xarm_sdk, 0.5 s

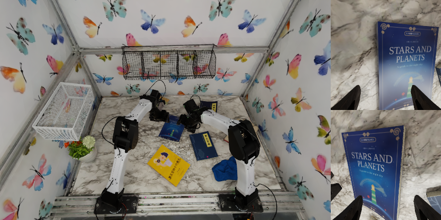R 417 -57 64, 28 30 -91, -37 -84 -39, 74. L 470 71 59, 8 -41 -91, -35 -86 36, 75. Camera -122 64 878, 64 -1 -77, -2 -100 0
right.set_servo_cartesian([417.0, -57.2, 63.8, -156.7, -7.1, -26.7])
right.set_gripper_position(674)
left.set_servo_cartesian([470.1, 70.7, 59.0, 158.3, -12.2, -17.2])
left.set_gripper_position(677)

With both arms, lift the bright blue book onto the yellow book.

right.set_servo_cartesian([420.1, -58.1, 54.6, -157.6, -7.8, -27.7])
right.set_gripper_position(679)
left.set_servo_cartesian([468.6, 61.3, 55.1, 156.9, -13.5, -18.6])
left.set_gripper_position(674)
